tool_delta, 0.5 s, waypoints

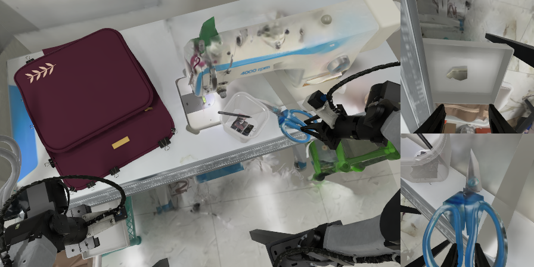R 282 700 246, -58 76 30, 55 10 83, 21. L -288 726 -22, -1 100 -1, 36 0 -93, 54. Camera 751, -1 95 31, 100 1 0

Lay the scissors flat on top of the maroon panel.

R496466409497501491479 L500500500500500500501
